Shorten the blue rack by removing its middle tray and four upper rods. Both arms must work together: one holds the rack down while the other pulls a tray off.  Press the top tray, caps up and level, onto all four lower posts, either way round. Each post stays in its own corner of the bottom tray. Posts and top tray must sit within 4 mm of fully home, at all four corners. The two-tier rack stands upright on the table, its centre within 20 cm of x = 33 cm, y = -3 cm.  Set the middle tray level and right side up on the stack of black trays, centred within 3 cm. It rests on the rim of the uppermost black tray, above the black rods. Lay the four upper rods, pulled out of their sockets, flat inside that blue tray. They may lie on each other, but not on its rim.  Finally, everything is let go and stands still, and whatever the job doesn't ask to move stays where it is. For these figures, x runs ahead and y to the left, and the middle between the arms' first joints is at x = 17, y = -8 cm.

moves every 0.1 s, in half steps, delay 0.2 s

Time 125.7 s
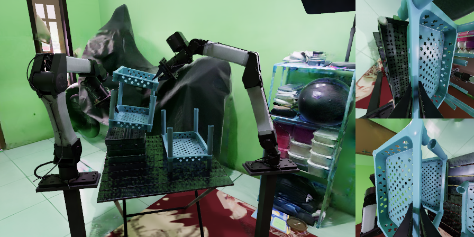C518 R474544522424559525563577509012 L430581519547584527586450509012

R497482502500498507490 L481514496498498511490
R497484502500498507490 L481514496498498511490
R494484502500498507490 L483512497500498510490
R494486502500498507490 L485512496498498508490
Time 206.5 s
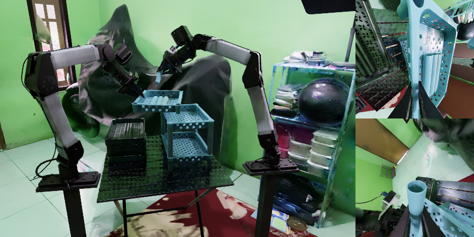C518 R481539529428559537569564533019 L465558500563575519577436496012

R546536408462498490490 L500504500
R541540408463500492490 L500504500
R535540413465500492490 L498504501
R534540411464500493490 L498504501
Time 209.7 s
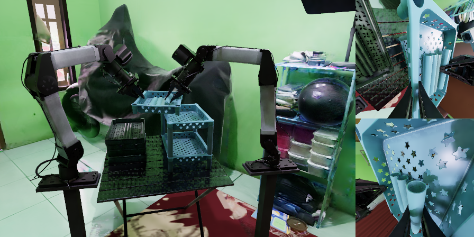C518 R490562498437577499577563497019 L465559500563575519577437495012

R508506497
R508506497
R508506497
R508506497
R509506496
R508506497
R508506497
R506506498
R506506498
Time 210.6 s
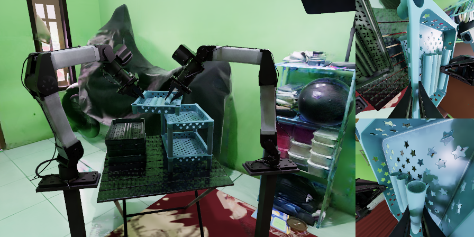C518 R490562498437577498577563497019 L465559500563575519577437495012

R506506498
R506506498
R505506497
R505506497
R506506498
R506506498
R506504498
R506506498
R506504498
R506504498
R503504498
R504504499
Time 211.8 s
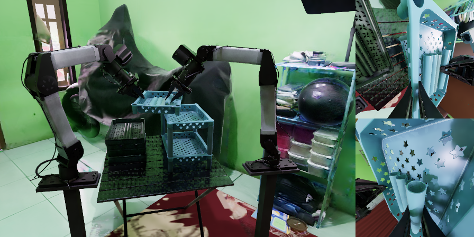C518 R491562498437578498578563497019 L465559500563575519577437495012

R503504498
R504504499
R504504499499498498514
R504504499499500498514
R503504498501498497512
R509510499
R510512500500500493500
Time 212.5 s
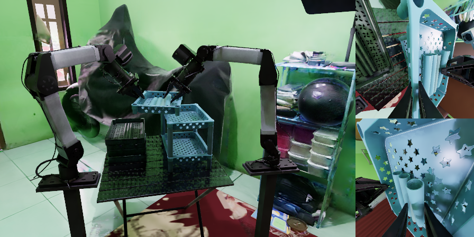C518 R490561497435576497576565497031 L465559500563576519577437495012

R511512502500502493500
R523484501500502493500
R536456499501502494500
R543434499501502494500
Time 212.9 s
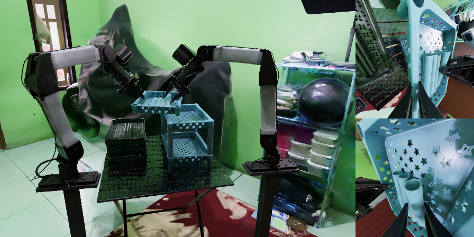C518 R490561497435576497576564497031 L465559500563575519577437495012

R554424501511504502529
R562420501521506510529 L495506496
R562430501525506512516 L494508495
R568442504530510508500 L467508505497496502490
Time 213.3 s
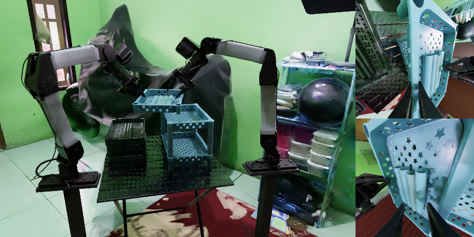C518 R496551496435576499576565497059 L466558501564574520576435494012

R556446507532510512500 L440510519497492502490
R552450508535510512500 L417510528495490503490
R553442510536512514500 L411518522493494505490
R551436511537512516500 L415524515489498505490
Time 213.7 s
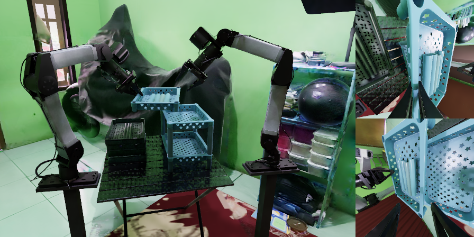C518 R508544495432573510574568501060 L458556506564572526575434498012

R552434513537512518500 L420522511491500504490
R533454516528510512500 L424520509491502504490
R514470517520508508500 L426518512489502502490
R494482516515506504500 L427518514488504501490
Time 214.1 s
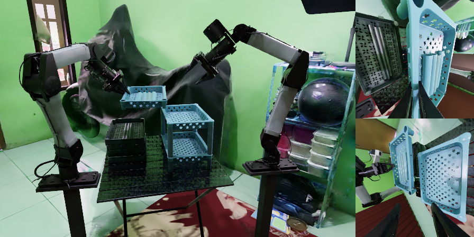C518 R517536494428566522569572508060 L443557512561573531575434504012

R489488512512504504500 L428530516487504502490
R488490511509502503500 L431540513486504500490
R488490511509502503500 L441542506487504499490
R487488509509502503500 L458562500486506497490
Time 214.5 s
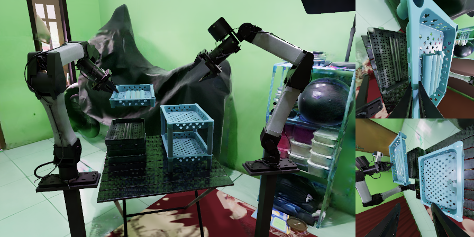C518 R518535495428565525569572508060 L430558519559573534576435508012

R487488509509502503500 L474580494488506496490
R487488509509502503500 L492580488485508496490
R487488509508502504500 L499584488488508496490
R487488509508502504500 L504572492492508496490
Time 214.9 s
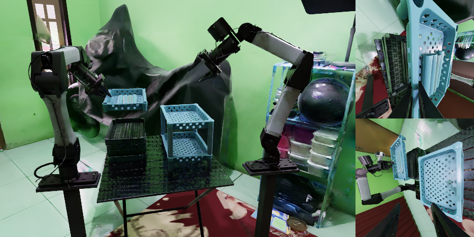C518 R518535495428565525569572509060 L422566521558574533576436511012

R487488509508500504500 L506576491492506496490
R487488509508500504500 L506556488493504497490
R487488509508500504500 L508546490495504496490
R487488509508502504500 L506540488495504496490
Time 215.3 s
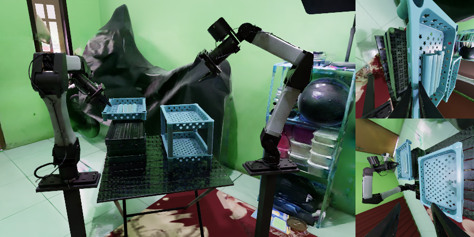C518 R518535495429565525569572509060 L422575521559575531576436511012

R487488509508502504500 L507542485495504496490
R488488508508502504500 L506540481492504496490
R488486508506500505500 L506536481492504496490
R487486506506500505500 L506532481492504496490
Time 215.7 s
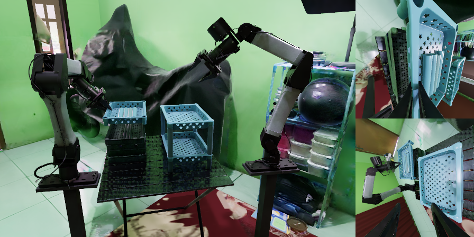C518 R518535496429565526569572509060 L422579522559574532576436510012

R487486506506500505500 L508532480492504496490
R487486506506500505500 L508534480492504496490
R487486506506502505500 L507530478491504497490
R487486506506502505500 L507524478491504497490
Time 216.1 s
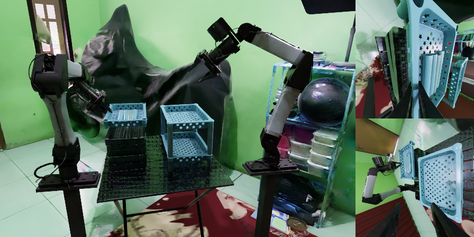C518 R518535496429565526569572509060 L422582522559574533576436509012

R487486506506502505500 L507520478491504497490
R487486506506502505500 L509520477489504495490
R487486506506500505500 L507520475489504495490
R489486505505500507500 L507520475489504495490
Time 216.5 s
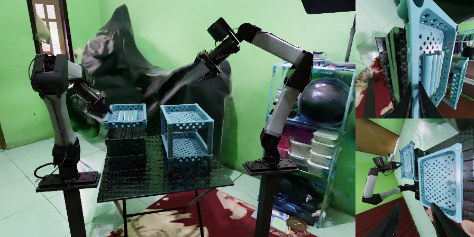C518 R518535496429565526569571510060 L422582523559574533576436508012

R492486506505500507500 L507520475488504496490
R492486506505500507500 L507520475488504496490
R492488506503500505500 L507520475488504496490
R493488505503500505500 L507520475488504496490
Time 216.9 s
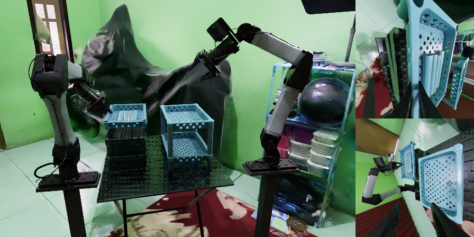C518 R517535496429565526569572510060 L422582523559574533576436508012

R493488505503502505500 L507520475488504496490
R493488505503502505500 L507520475488504496490
R493488505503502505500 L507518475489502495490
R493488505503500505500 L505514479491502497490
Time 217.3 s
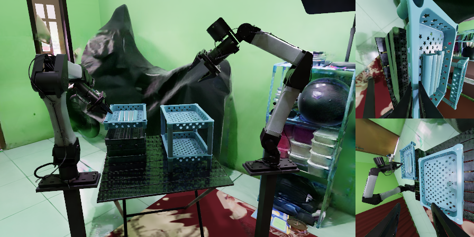C518 R517535496429565526569572510060 L422583522559574533576435508012

R493488505503500505500 L504508485493502497490
R493488505 L503502491
R493488505 L503502493
R495490503 L503502493
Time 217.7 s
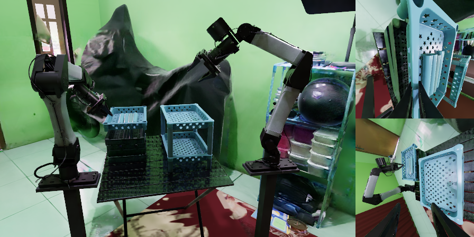C518 R517535496429565527569572510060 L423585520560574530575435509012

R493490505 L502502492
R493488505 L502502492
R495490503 L503502493
R495490503 L502502492
R495490503 L500502493
R495490503 L501502494
R495490503 L501502494
R495490503 L501502494
R497492502 L501502494
R498494504 L501502494
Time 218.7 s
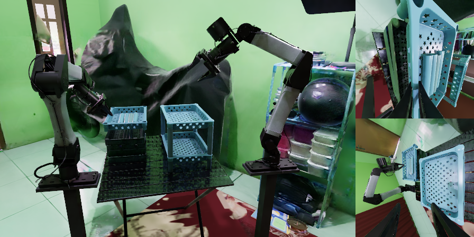C518 R517534496428564527568572511060 L423585520560574530575435509012

R499494503 L501502494
R499494503 L501502494
R498496501
R499496503
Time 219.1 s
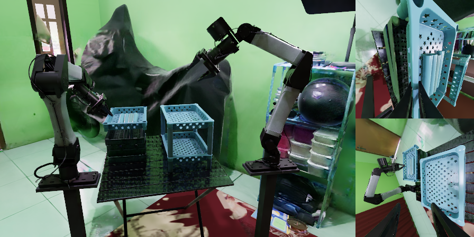C518 R517534496428564527568573511060 L423585520561574529575435510012

R499496503
R499496503
R499496503
R499496503
R499496503
R499496503
R499496503
R499496503
R498496501 L497510502
R500496500 L494520502
L492528503
L493530507
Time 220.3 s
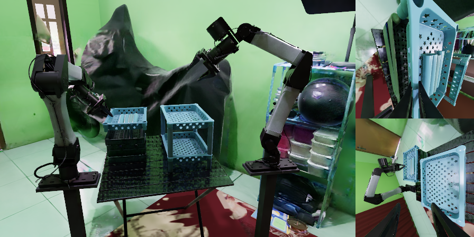C518 R516534496427563527568573511060 L423586519561574528575434511012

L494526512506500501490
L496522515507500500490
L499520516507500500490
L499520516507500500490
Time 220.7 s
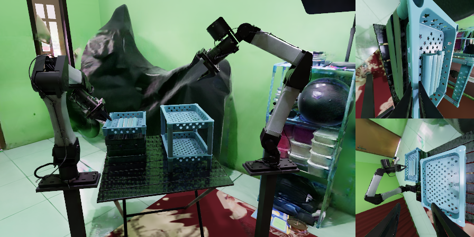C518 R516534496428563527568573511060 L422591518561574528575435512012

L499520516
L499520513
L498516511
L498514508
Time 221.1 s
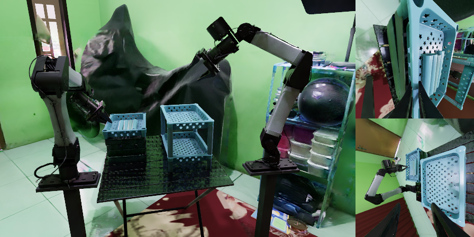C518 R516534496427563527568573511060 L422593518561573529574434510012

L497512507498500501540
L497512507497500502540
L495512506498500504540
L495512506498498504513
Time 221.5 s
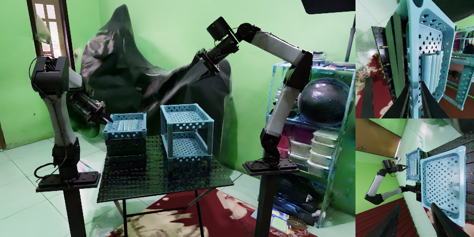C518 R516534496427563527568573511060 L423593519563572530573433509049

L495512506498498504506
L493512507
L493512507
L493512507
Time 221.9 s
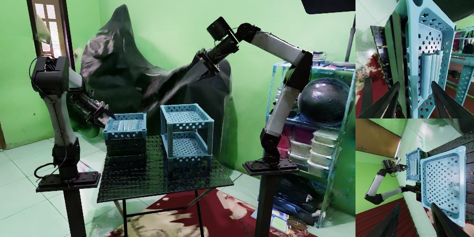C518 R516534496427563527568573511060 L423593519563572530573432509061

L482476505
L471440503
L463406503
L463392496
L466398472498504508500
L464406455501506512500
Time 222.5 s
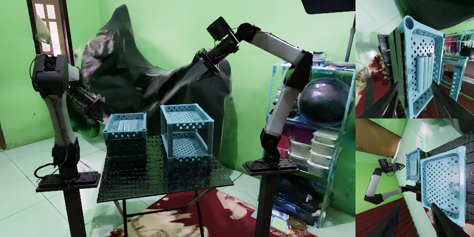C518 R516534496427563527568573511060 L417580522561571534574433508061

L462422434509506520500
L457430420519506528500
L471456433515506526500
L483478458508506519500
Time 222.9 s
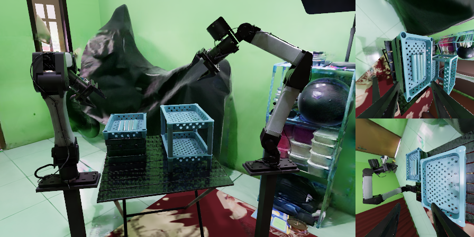C518 R516534496427563527568573511060 L411565516557572539577436503061

L491500484499504513500
L489510495495502511500
L489510498497500509500
L490508500496500508500
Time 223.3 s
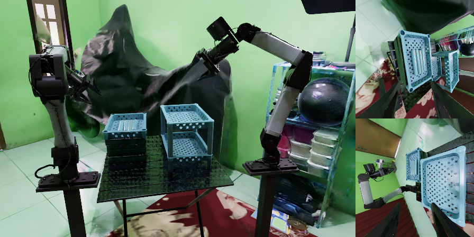C518 R516534496427563527568573511060 L410561511555572542580440498061

L490508500496500508500
L490508500496500508500
L490508500496500508500
L490506500496498508500
L489506502496498508500
L489506502496498508500
L489506502497498507500
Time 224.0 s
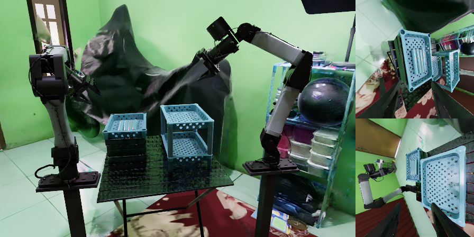C518 R516534496427563527568573511060 L410562511555573541580441498061

L491506501497498507500
L491506501497498507500
L491506501497498507500
L491506501497498507500
L491506501497498507500
L491506501497498507500
L493504500499500506500
L496502501
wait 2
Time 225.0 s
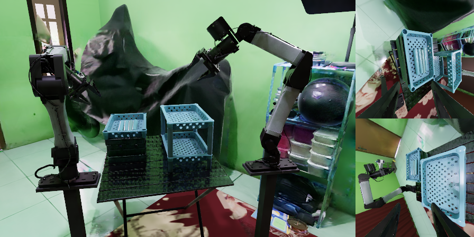C518 R516534496427563527568573511060 L409562511553574541582442499061

hold
hold
hold
hold
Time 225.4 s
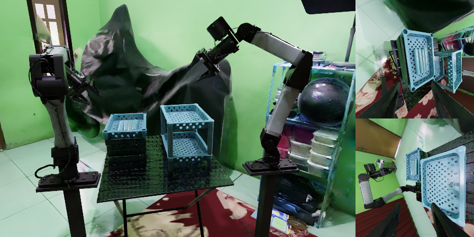C518 R516534496427563527568573511060 L409563511553574541582442499061

done
